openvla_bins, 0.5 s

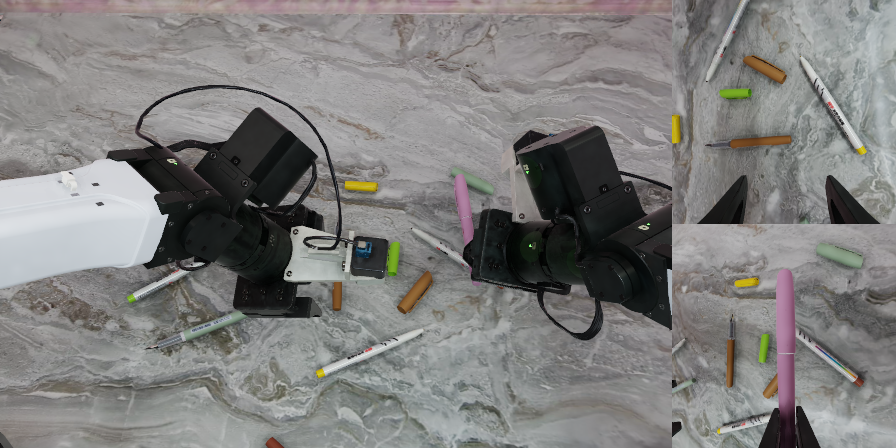R 147 31 724, -37 5 93, 91 20 36, 10. L -23 61 722, 45 35 82, -12 93 -34, 55. Camera 724, -1 -54 -84

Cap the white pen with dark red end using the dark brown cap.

148 125 131 124 183 175 0 123 150 113 118 88 71 152
